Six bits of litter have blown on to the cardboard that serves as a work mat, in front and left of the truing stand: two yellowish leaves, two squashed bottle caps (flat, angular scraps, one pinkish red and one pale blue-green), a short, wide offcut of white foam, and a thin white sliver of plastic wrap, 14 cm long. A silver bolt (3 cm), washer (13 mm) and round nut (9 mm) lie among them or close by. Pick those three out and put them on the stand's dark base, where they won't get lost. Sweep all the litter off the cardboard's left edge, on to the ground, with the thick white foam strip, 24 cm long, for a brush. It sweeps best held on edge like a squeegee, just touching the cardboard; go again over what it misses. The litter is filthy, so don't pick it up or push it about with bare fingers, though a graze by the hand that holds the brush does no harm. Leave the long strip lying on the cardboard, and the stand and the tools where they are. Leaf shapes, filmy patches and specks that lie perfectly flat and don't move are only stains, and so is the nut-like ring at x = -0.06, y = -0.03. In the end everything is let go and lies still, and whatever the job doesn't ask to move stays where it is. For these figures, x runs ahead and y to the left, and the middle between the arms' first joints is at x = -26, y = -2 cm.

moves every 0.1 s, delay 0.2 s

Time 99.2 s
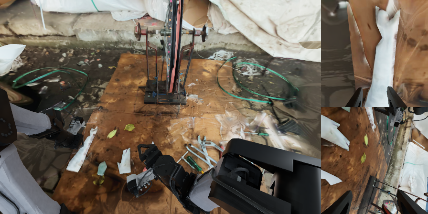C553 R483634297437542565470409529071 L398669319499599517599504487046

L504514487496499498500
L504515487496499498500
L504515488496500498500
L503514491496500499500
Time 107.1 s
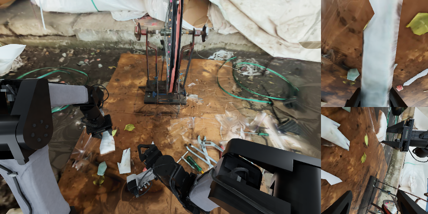C553 R483634297437542565470409529071 L441651322510599487590497543040

L542493491488477494500
R492505508 L531492491490483495500
R484510516 L525492491491488496500
R478513521 L518493493493492496500
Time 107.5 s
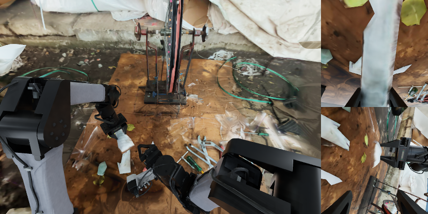C553 R483634297437542565470409529071 L456651322518596480577499564040

R479512522 L512494493494495496500
R484510521 L509494492495497497500
R487509519 L508494492496499497500
R491508514 L507494493496499497500
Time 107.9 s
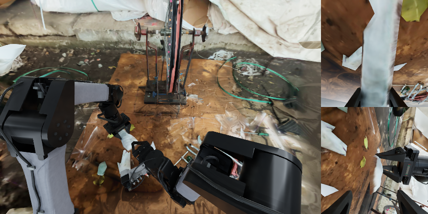C553 R476639303437542565469409529071 L459651322520596479572500570040

R494507511 L507494493496500497500
R498505507 L507494494497500497500
R501504505 L505496496
R503503503 L503498497
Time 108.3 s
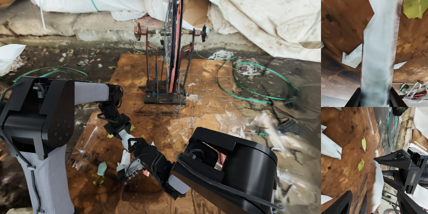C553 R471641307436541565470409529071 L460650321522595477571501570039

R503502503 L501498499
R503502503
R503502503
R503502503
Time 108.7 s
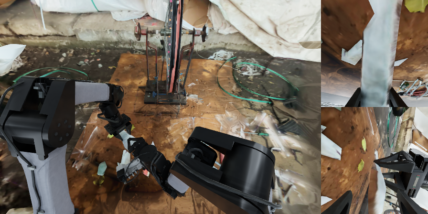C553 R471641307436542565470409529071 L461649319523594475571501570039

R501502501
hold
hold
hold
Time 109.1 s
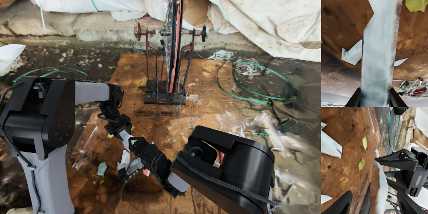C553 R472642308437542565469409529071 L461649319523594475571501570039

hold
R500499500500500501495
R500499500500500501495
R500499500500500501491
R500499500500500500491
R500499500500500500491
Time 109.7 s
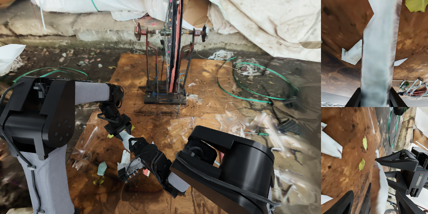C553 R472642308437542565469409529065 L461649319523594475571501570039

R500499500500500500491
R500499500500500501491
R500499500500500500491
R500499500500500500491
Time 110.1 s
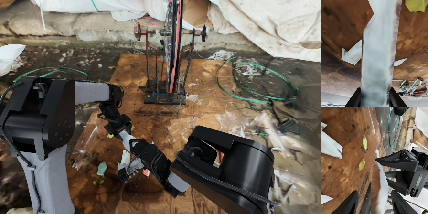C553 R472642308436542565469409529051 L461649319523594475571501570039

R500499500500500500491
R500499500500500500491
R500499500500500500491
R500499500500500500491
